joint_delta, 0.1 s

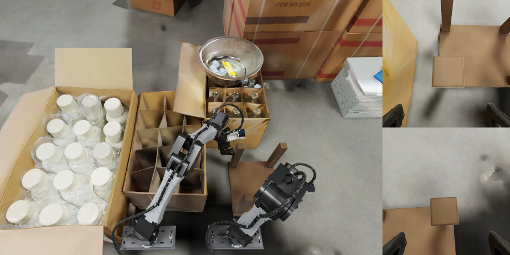R joints -44 100 30 10 29 40, 168 -449 305, -3 -65 -76, -100 5 0, 93. L joints -33 150 116 -32 32 49, 435 -209 288, 0 -62 -78, -100 -3 2, 93. Camera -108 3 1286, 55 0 -84, 0 -100 0

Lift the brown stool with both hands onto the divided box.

R499486502516490465501 L500501506498502500500
